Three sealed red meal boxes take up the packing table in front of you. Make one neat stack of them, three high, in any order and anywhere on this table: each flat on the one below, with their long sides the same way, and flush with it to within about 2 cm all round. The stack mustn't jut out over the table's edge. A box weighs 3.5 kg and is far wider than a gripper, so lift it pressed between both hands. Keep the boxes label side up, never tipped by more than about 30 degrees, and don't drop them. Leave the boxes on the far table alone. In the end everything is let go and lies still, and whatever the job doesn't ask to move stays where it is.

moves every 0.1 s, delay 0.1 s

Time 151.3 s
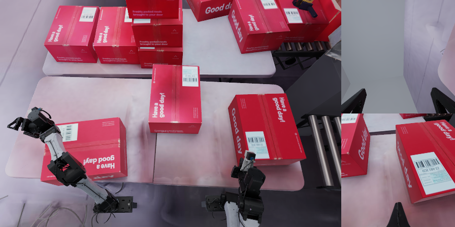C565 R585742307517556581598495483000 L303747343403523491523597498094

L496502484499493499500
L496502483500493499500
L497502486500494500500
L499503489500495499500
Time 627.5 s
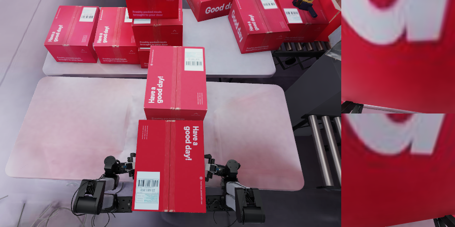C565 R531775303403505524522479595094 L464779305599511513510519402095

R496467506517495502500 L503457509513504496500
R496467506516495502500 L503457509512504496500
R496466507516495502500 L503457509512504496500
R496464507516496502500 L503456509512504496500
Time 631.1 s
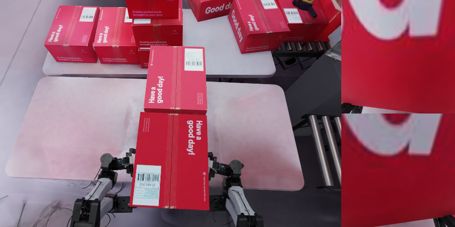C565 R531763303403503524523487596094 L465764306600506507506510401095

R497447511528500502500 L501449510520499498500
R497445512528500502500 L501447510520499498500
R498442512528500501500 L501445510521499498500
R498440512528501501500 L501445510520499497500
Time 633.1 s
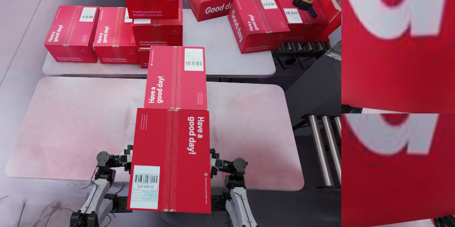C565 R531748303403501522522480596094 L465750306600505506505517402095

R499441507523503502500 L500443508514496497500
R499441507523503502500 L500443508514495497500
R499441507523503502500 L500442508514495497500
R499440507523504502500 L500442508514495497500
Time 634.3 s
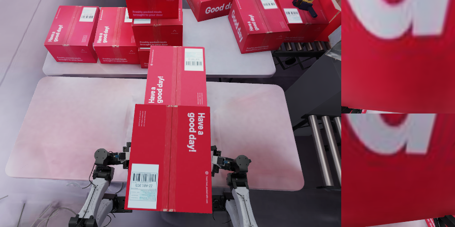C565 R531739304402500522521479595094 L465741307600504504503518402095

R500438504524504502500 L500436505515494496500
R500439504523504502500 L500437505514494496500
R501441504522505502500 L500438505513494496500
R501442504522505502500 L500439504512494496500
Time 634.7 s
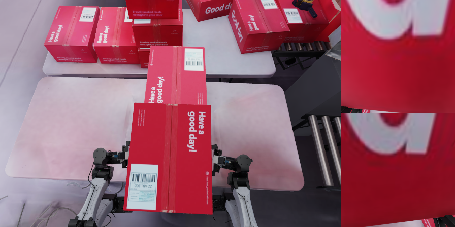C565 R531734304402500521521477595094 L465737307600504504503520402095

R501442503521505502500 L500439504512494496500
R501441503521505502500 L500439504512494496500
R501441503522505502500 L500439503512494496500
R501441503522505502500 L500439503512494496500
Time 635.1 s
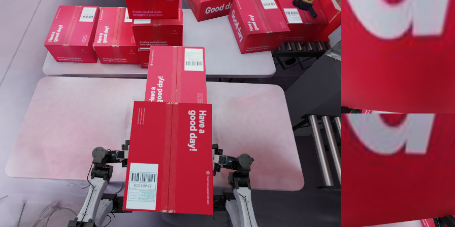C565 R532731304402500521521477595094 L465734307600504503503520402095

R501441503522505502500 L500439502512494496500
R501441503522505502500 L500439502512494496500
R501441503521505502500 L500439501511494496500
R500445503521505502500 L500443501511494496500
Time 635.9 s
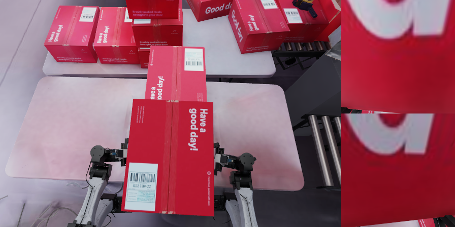C565 R532726304402500521520476595094 L465729307600504502502521402095

R500453504521505502500 L499450503511493496500
R500452504522505502500 L499450503512493496500
R500452504522505502500 L500450503512493496500
R501451508522505502500 L500449506512493496500
R501451512521505502500 L501448509511493496500
R502450515521505502500 L501447512511494496500
R502449518521506502500 L502447515511494496500
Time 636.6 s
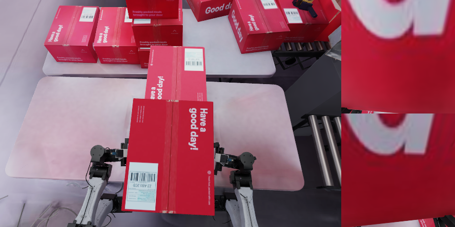C565 R532726304402500520520476595094 L465729308600504502501520402095

R502450518521506502500 L502449515511494495500
R502449518522506502500 L502449515511494495500
R502449518523506502500 L502448514512494495500
R502448519524507502500 L503446514513494496500
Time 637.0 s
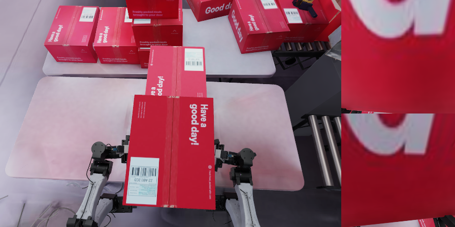C565 R532726308402501520520479596094 L466729311600504501501517401095

R502446519525507502500 L503444514514494496500
R502445519525507502500 L503443514515494496500
R502444519525506501500 L503445514515494495500
R502444519525506501500 L503446514514494495500
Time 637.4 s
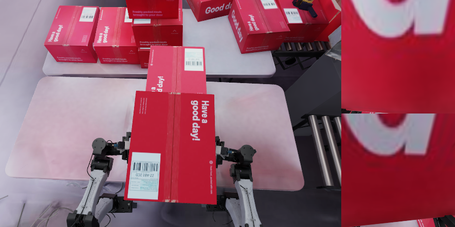C565 R533726311402501520520480596094 L467727314600504501500516401095

R502446520525506501500 L503446514514494495500
R502449520524507501500 L503444514514494495500
R502450519524507501500 L503444513514494495500
R502450519524506501500 L503444512515494495500
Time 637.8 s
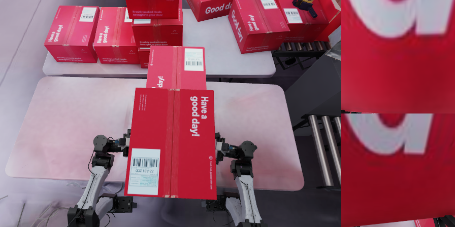C565 R534724315402501520519480596094 L467727318600504500500515401095

R501450517525506501500 L502444510515493495500
R501450517525506501500 L502444510515493495500
R501450517525507501500 L502443511516493495500
R502449517526507501500 L503443511516494495500
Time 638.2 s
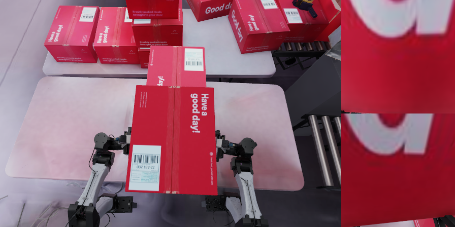C565 R534724318402501519519481596094 L468727320600504500499514401095

R501449515526507501500 L502444509516494495500
R501450512525507501500 L502445506516494495500
R500450510525507501500 L501445503516493495500
R500450509526507501500 L501445503516493495500
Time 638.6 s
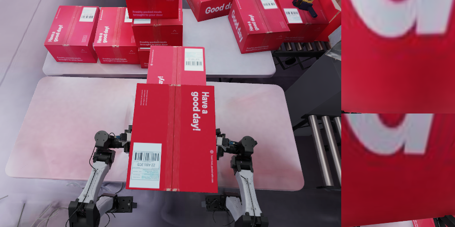C565 R534724319402501519519481596094 L468726322600503500499514401095

R500450509526507501500 L501445503516493495500
R500450509526507501500 L501445503516493495500
R500450509526507501500 L501445503516493495500
R500450509526507501500 L501445503516493495500
R500452509525507501500 L501448503516493496500
R500458508524507501500 L501454502514493496500
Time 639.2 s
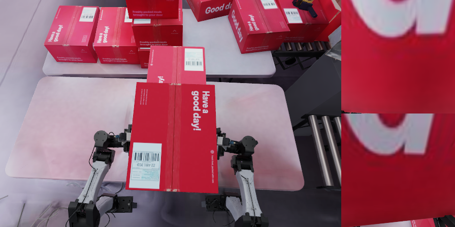C565 R534721319402500519519479596094 L468723322600503500499517401095

R500465508521507501500 L501462502511493496500
R500468509518506501500 L501466502509494496500
R500469509517507501500 L501467503508494496500
R500469509517507501500 L501467503508493496500
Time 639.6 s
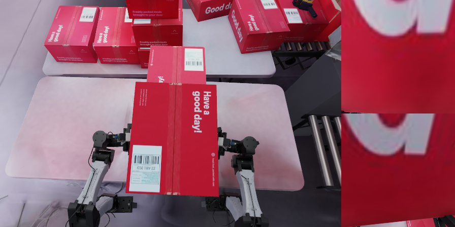C565 R534719319402500519519474595094 L468721322600503500499521402095

R500469509517507501500 L501468503508493496500
R500469508517507501500 L501468503507493496500
R500469508517507501500 L501468504507493496500
R500472510516506501500 L501470506507493496500
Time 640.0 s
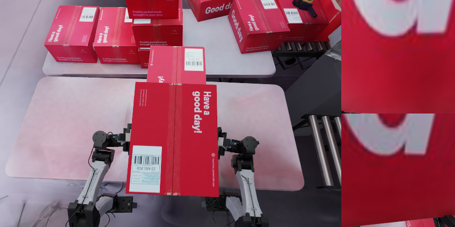C565 R534719319402500519519473595094 L468720322600503500499521402095

R501474511516505500500 L502472508507493495500
R501475512515505500500 L502474510506493495500
R501476512515504500500 L502476512505493495500
R501478511514504500500 L502480515504492494500
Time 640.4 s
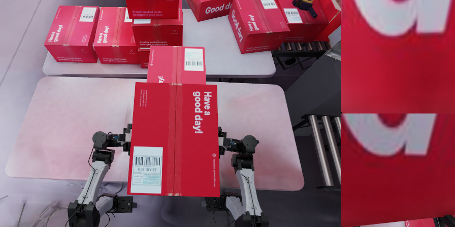C565 R534719320402500518518471594094 L469719321600502499499524403095

R501480512512504500500 L502483517502492494500
R501481511510503499500 L502485518501492494500
R500481510510502499500 L501487518500491494500
R500479512509503500500 L501486519499492494500
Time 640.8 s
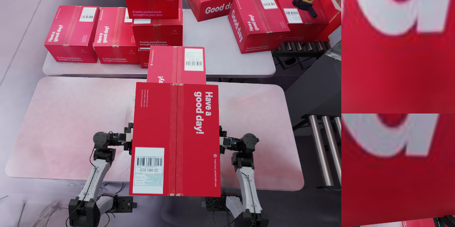C565 R535720321402500518517469593094 L469719322600501498498526403095

R500479513508503500500 L501485520499492495500
R500479515507503501500 L502485521498492495500
R500477516507503501500 L502482522498492495500
R500476517507504501500 L502478522499492496500
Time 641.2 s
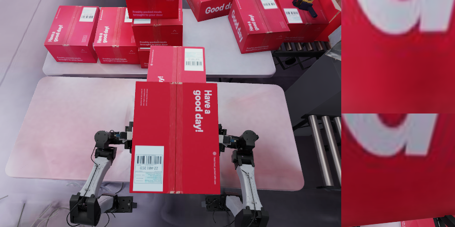C565 R535720324402500517517469594094 L470721324600501497497524403095

R500474517508504501500 L502475522500492496500
R500472514510505501500 L502473519501492496500
R499471513511505501500 L502473517503492496500
R499471513512505501500 L503473517503492496500
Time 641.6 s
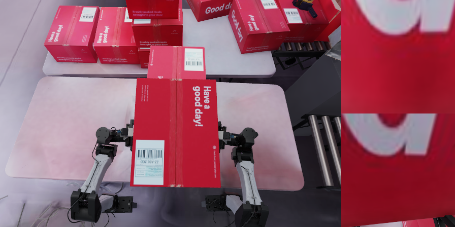C565 R536721327401500517516474595094 L470722327600502497497520402095

R499471514512505500500 L503473517504492496500
R499471515512505501500 L503473518504493496500
R499472516511505501500 L503474518504493496500
R499474515512506501500 L503474517504493496500
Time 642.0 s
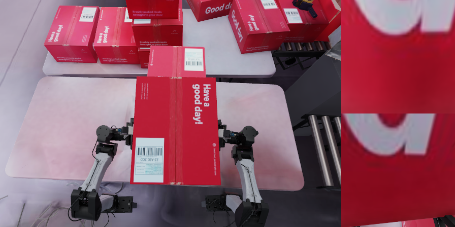C565 R536720328401500517516474595094 L471722329600502497497519402095

R499474512512506501500 L503474514504493496500
R499473510512506501500 L503473512504493496500
R499471508513505500500 L503471510505493496500
R499472508513505500500 L503470510505493496500
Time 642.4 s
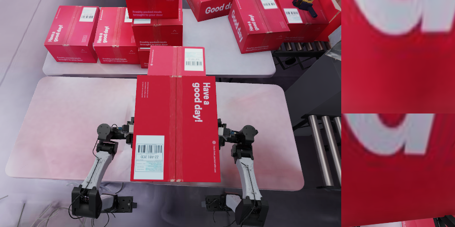C565 R536721330401500517516476596094 L471723330600502497496518402095

R499472508513505500500 L503471510505493496500
R499475508513506501500 L502472510505493496500
R499476508512506501500 L502473510505493496500
R499476508513506501500 L502473510505493496500
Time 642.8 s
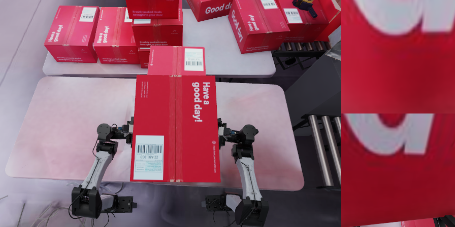C565 R536720330401500517516475595094 L471722330600502497496518402095

R499478508512506500500 L502473510505493496500
R499478508512506500500 L502473510505493496500
R499478508512506500500 L502473510505493496500
R499477508512506501500 L502473510505493496500
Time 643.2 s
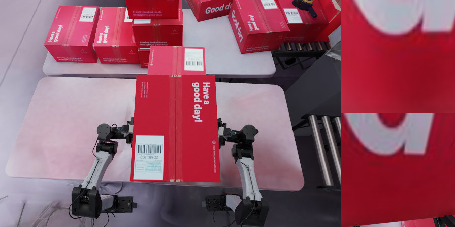C565 R536720330401500517516475595094 L471723330600502497496518402095

R499476508512506501500 L502473510505493496500
R499476508513506501500 L502473510505492496500
R499477508512506500500 L502473510505493496500
R499478508512506500500 L502473510505493496500
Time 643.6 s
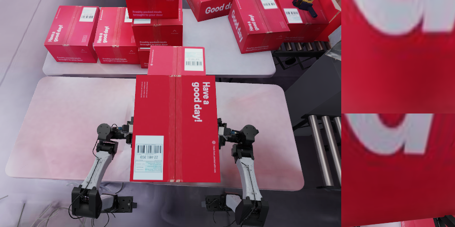C565 R536719330401500517516475595094 L471723330600502497496518402095

R499478508512506500500 L502473510504493496500
R499477508512506501500 L502473510504492496500
R499476508512506501500 L502473510504492496500
R499476508512506501500 L502473510504492496500
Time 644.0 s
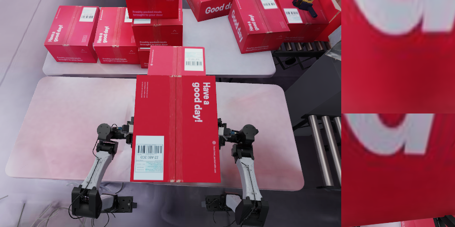C565 R536720330401500517516475595094 L471723330600502496496518402095

R499477508512506501500 L502472510505492496500
R499478508512506500500 L502472510505492496500
R499478508512506500500 L502472510505492496500
R499478508512506500500 L502472510504492496500
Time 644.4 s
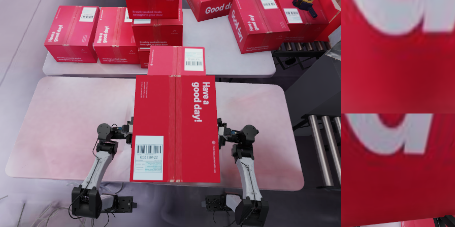C565 R536719330401500517516475595094 L471723330600502496496518402095

R498477508512506501500 L502472510504492496500
R498476508512506501500 L502472510505492496500
R498476508513506501500 L502472510505492496500
R499477508513506500500 L502471510505492496500
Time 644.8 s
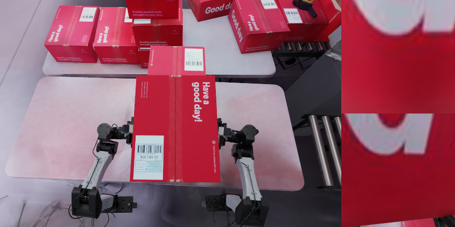C565 R536719330401500517516475596094 L471723330600502496496518402095

R498478508513506500500 L502471510505492496500
R498478508512506500500 L502471510505492496500
R498477508512506501500 L502471510505492496500
R498476508512506501500 L502471510505492496500
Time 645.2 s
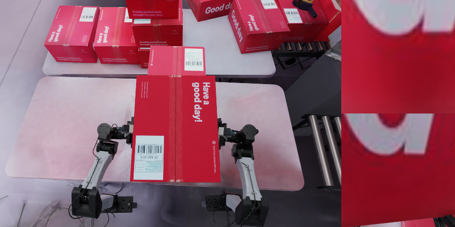C565 R536720330401500517516475596094 L471723330600502496496518402095

R498476508513506501500 L502471510505492496500
R498477508513506501500 L502471510505492496500
R498478508513506500500 L502471510505492496500
R498478508512506500500 L502471510505492496500
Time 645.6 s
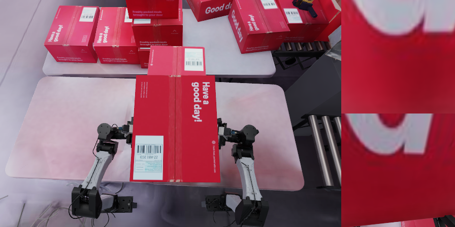C565 R536719330401500517516475595094 L471723330600502496496518402095

R498478509512506500500 L502471510505492496500
R498477508512506501500 L502471510505492496500
R498476508512506501500 L502471510505492496500
R498476508513506501500 L502471510505492496500
